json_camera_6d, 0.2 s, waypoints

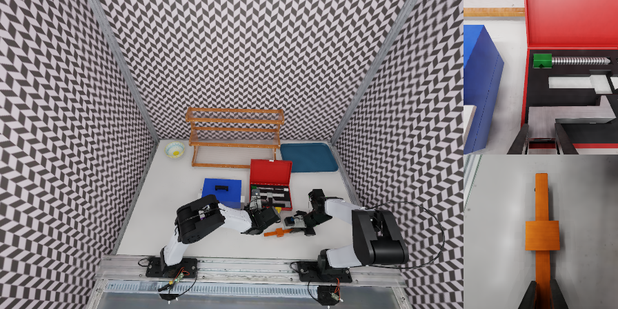R 272 343 864, -55 60 58, -15 -75 64, 14. L 109 241 929, 6 -25 97, 100 3 -5, 26. Camera 908, -1 -64 -77
{"right": {"position": [0.272, 0.343, 0.864], "rotation": [-0.819, -0.270, -0.506, -0.149, -0.752, 0.642], "gripper": 0.014}, "left": {"position": [0.109, 0.241, 0.929], "rotation": [0.018, -0.967, -0.255, 0.998, 0.033, -0.054], "gripper": 0.026}}

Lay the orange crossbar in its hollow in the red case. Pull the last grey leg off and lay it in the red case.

{"right": {"position": [0.272, 0.344, 0.864], "rotation": [-0.820, -0.269, -0.505, -0.149, -0.752, 0.642], "gripper": 0.000}, "left": {"position": [0.109, 0.240, 0.927], "rotation": [0.021, -0.965, -0.260, 0.998, 0.036, -0.051], "gripper": 0.041}}
